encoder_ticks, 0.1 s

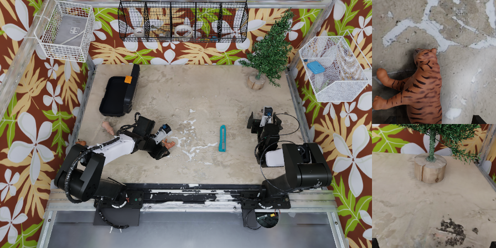R joints 2 85 11 62 12 -3, 355 -325 112, 96 -18 -22, -16 -98 10, 91. L joints -25 79 32 -19 22 16, 219 130 33, 17 -50 -85, -76 -62 21, 57. Camera -170 25 980, 48 0 -88, 0 -100 0
2066,3013,2169,2751,2189,2011,91,1765,2950,2415,1830,2299,2231,57

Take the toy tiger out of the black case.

2066,3013,2169,2751,2189,2011,91,1808,2850,2465,1678,2323,2284,58
